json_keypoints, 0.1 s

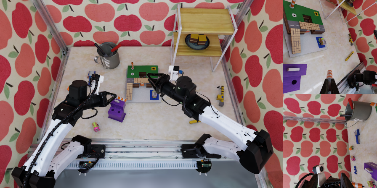R 268 -33 318, 64 75 -13, -2 -15 -99, 35. L 212 140 249, 49 -72 -49, -31 -68 67, 6. Camera -177 -2 968, 48 1 -87, 0 -100 -1
{"right": {"points": [190.5, -123.9, 332.9, 268.3, -29.2, 345.1, 267.2, -37.5, 290.3]}, "left": {"points": [152.7, 226.0, 307.7, 208.1, 131.4, 257.2, 216.1, 148.6, 240.1]}}

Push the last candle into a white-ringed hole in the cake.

{"right": {"points": [190.5, -123.9, 333.0, 268.3, -29.2, 345.5, 267.2, -37.6, 290.0]}, "left": {"points": [179.8, 227.3, 310.4, 239.0, 125.2, 286.9, 245.8, 134.8, 270.8]}}
